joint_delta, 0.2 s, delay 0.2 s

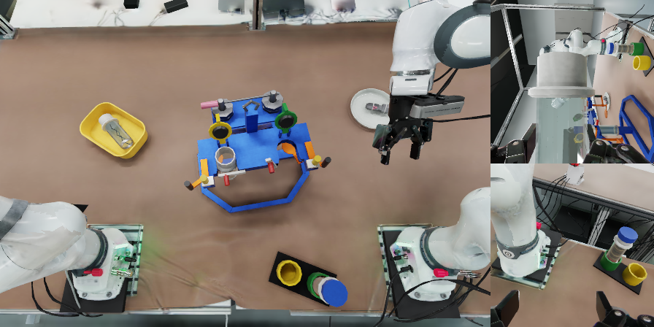R joints 108 -46 -74 -132 -8 77 -140, 209 -350 300, -77 -6 -64, -22 96 17, 84. L joints -143 -33 -63 -145 37 67 -40, -227 443 419, 45 -89 -2, -2 1 -100, 53. Camera -14 30 934, 33 2 -94, 0 -100 -2

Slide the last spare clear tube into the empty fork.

R524514469549449464492501 L540469545443559595393460
